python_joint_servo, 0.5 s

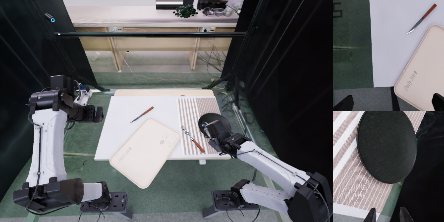R joints 30 64 42 -39 34 -21, 270 -261 131, 62 -28 -73, 44 -65 62, 29. L joints 12 77 97 -84 7 11, 275 348 299, 46 -2 -89, -2 -100 1, 95. Camera -129 33 825, 64 -2 -77, -1 -100 1
right.servo_j([0.527, 1.121, 0.735, -0.688, 0.588, -0.358])
right.gripper.move(0.029)
left.servo_j([0.208, 1.338, 1.688, -1.460, 0.114, 0.200])
left.gripper.move(0.095)

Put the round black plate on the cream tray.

right.servo_j([0.699, 1.324, 0.623, -0.417, 0.856, -0.436])
